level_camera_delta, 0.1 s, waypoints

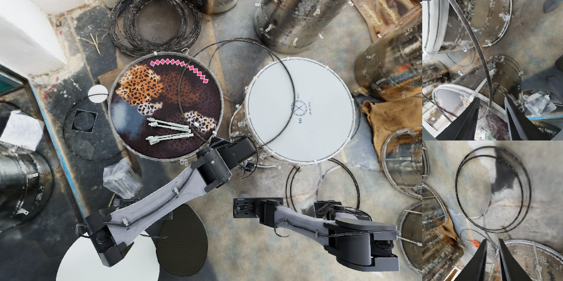R 561 874 -154, 39 92 4, -91 39 -9, 20. L 54 638 76, 9 94 34, -31 35 -88, 45. Camera 1110, 5 99 17, 100 -5 0

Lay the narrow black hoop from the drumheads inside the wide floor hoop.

R499499500500500500499 L509518509501501498499
